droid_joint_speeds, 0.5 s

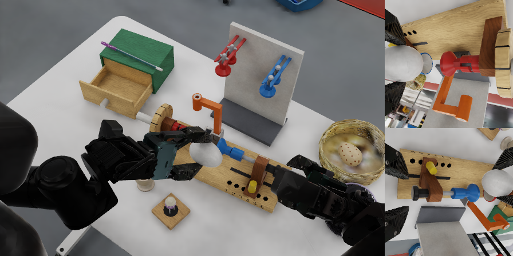R joints -44 -60 60 -85 -2 -14 37, 531 -201 117, 39 63 -67, 81 11 57, 45. L joints -16 22 -59 -119 118 -52 38, 471 -34 132, 76 -36 -55, 61 8 79, 55. Camera 18 -325 967, 47 34 -81, 59 -81 0

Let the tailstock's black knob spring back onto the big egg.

[0.00, 0.05, 0.01, 0.03, 0.03, 0.01, -0.01, 0.51, 0.00, 0.00, 0.00, 0.00, 0.00, 0.00, 0.00, 0.48]
